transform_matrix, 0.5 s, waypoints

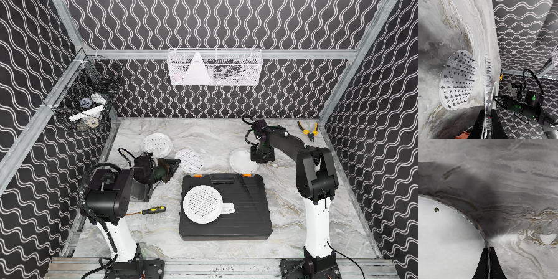R 444 -185 30, 16 -1 -99, -9 -100 0, 4. L 405 187 81, 70 -66 -28, 21 -19 96, 10. Camera -123 48 879, 64 0 -77, 0 -100 0
right matrix: 0.983 -0.092 0.160 0.444 -0.091 -0.996 -0.014 -0.185 0.161 -0.001 -0.987 0.030; gripper: 0.004
left matrix: 0.687 0.210 0.696 0.405 0.726 -0.192 -0.660 0.187 -0.005 0.959 -0.284 0.081; gripper: 0.010

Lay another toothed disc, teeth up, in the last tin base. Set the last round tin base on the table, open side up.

right matrix: 0.984 -0.091 0.154 0.441 -0.089 -0.996 -0.021 -0.188 0.156 0.007 -0.988 0.031; gripper: 0.020
left matrix: 0.798 0.212 0.564 0.416 0.603 -0.269 -0.751 0.130 -0.008 0.940 -0.342 0.147; gripper: 0.004
